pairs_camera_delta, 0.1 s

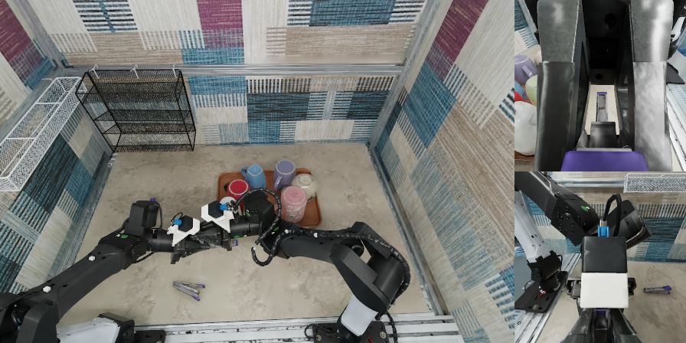R -160 162 727, -99 15 1, -10 -76 64, 17. L -146 204 778, 92 16 35, 12 75 -65, 16. Camera 883, -2 -64 -77

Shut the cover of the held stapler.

R: position x=+7 y=+4 z=+2 rotation rx=-1.1 ry=+0.5 rz=-1.6 grip=-3 | L: position x=+0 y=+0 z=+0 grip=-16
